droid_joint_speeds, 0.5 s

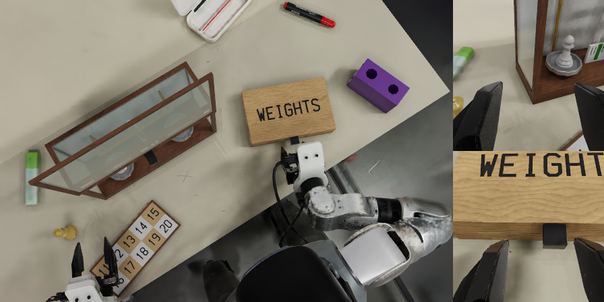R joints 7 -50 31 -51 63 9 -75, 214 -182 55, 78 -26 -58, -34 -94 -5, 41. L joints 30 55 28 -24 -56 7 -23, 260 250 131, 91 -34 -21, -35 -94 1, 46. Camera 151 26 952, 15 -10 -98, -54 -84 0

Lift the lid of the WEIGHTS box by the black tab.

[-0.07, 0.02, 0.00, 0.15, 0.02, -0.01, 0.09, 0.58, 0.00, 0.00, 0.00, 0.00, 0.00, 0.00, 0.00, 0.44]
